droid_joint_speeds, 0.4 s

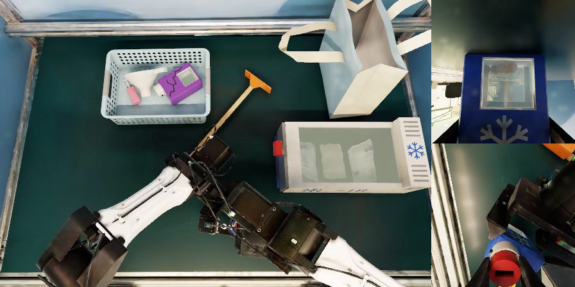R joints 54 82 67 -59 -7 -30, 170 -53 143, 7 28 -96, 99 -11 4, 30. L joints -41 117 77 -42 55 -100, 192 -56 76, -50 -65 -57, 80 -60 -2, 80. Camera 150 -1 853, 29 1 -96, 0 -100 -1

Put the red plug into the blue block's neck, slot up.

[0.00, 0.00, 0.00, 0.00, 0.00, 0.00, 0.55, 0.00, 0.00, 0.00, 0.00, 0.00, 0.00, 0.57]
